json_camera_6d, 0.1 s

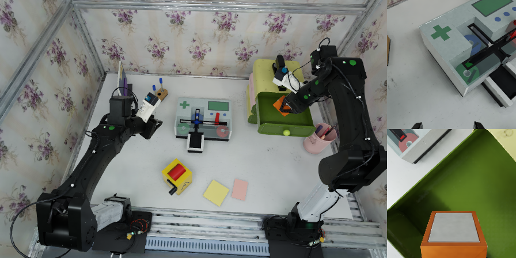R 322 -79 792, -27 28 92, 72 -57 39, 34. L -139 -31 847, 49 -18 85, 78 53 -33, 40. Camera 885, 1 -54 -84
{"right": {"position": [0.322, -0.079, 0.792], "rotation": [-0.635, -0.771, 0.047, 0.722, -0.571, 0.391], "gripper": 0.034}, "left": {"position": [-0.139, -0.031, 0.847], "rotation": [0.388, -0.830, -0.400, 0.782, 0.527, -0.335], "gripper": 0.040}}

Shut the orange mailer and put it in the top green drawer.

{"right": {"position": [0.339, -0.064, 0.827], "rotation": [-0.664, -0.728, 0.171, 0.726, -0.573, 0.381], "gripper": 0.000}, "left": {"position": [-0.139, -0.031, 0.847], "rotation": [0.388, -0.830, -0.401, 0.781, 0.527, -0.336], "gripper": 0.040}}
